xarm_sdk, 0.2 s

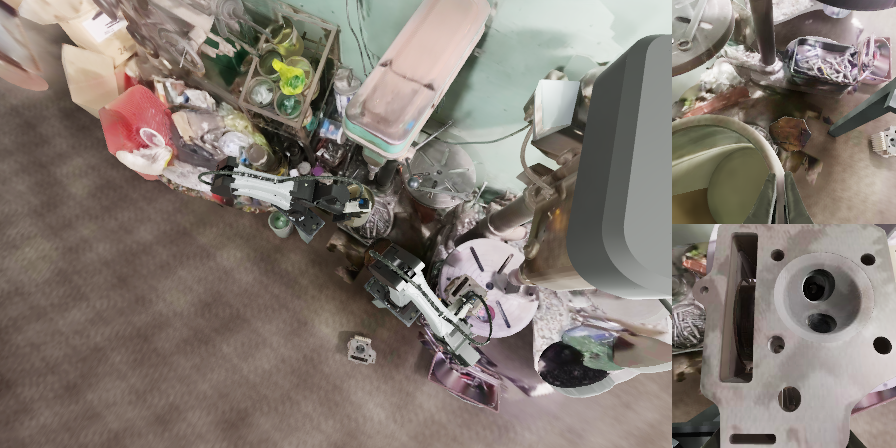R 83 -385 566, 57 -1 -82, -3 -100 0, 52. L 125 46 558, 40 -62 -67, -83 -56 2, 7. Camera -171 -114 1680, 19 17 -97, 67 -74 0
right.set_servo_cartesian([83.3, -385.1, 565.9, -179.8, -34.6, -1.6])
right.set_gripper_position(474)
left.set_servo_cartesian([125.5, 46.2, 557.9, 177.9, -47.7, -54.5])
left.set_gripper_position(65)

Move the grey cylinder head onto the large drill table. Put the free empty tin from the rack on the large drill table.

right.set_servo_cartesian([85.5, -388.0, 565.8, -179.1, -35.6, -2.5])
right.set_gripper_position(98)
left.set_servo_cartesian([130.9, 39.6, 573.4, 178.3, -50.3, -54.8])
left.set_gripper_position(0)
